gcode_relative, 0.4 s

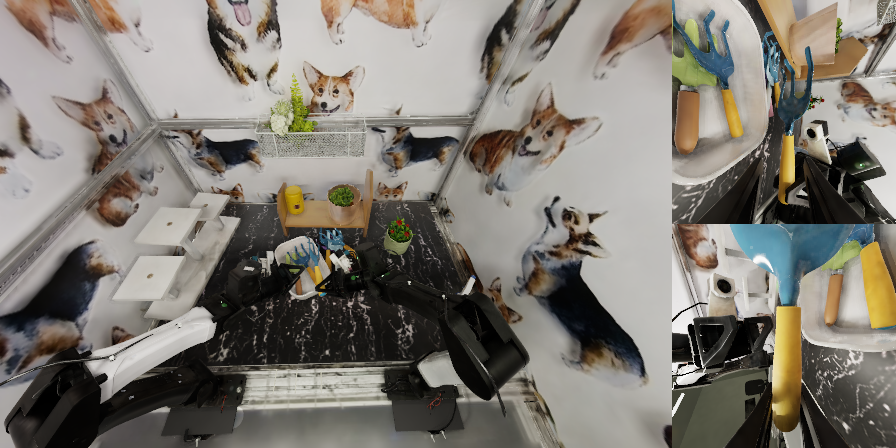R 235 -21 141, -3 92 -39, 7 -39 -92, 24. L 280 54 163, 59 -68 -42, 16 -42 89, 40. Camera -50 -55 790, 65 -2 -76, -3 -100 0

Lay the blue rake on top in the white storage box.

T1 G91 G1 X-4.9 Y9.4 Z3.2 A8.2 B3.9 C-1.1 S0.0
T2 G91 G1 X-2.7 Y-4.2 Z2.1 A-4.7 B-1.3 C-0.8 S41.1
